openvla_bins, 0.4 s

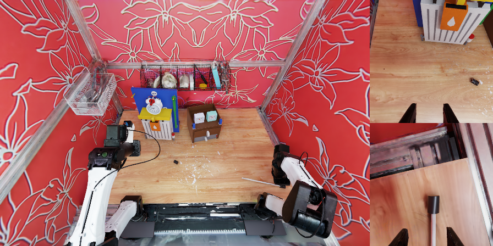R 510 306 791, 44 64 63, -23 75 -62, 44. L -236 107 698, 1 2 100, 100 -2 -1, 29. Camera 862, -1 -66 -75

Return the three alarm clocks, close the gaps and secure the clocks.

129 127 129 128 128 128 121 128 128 128 128 128 128 81
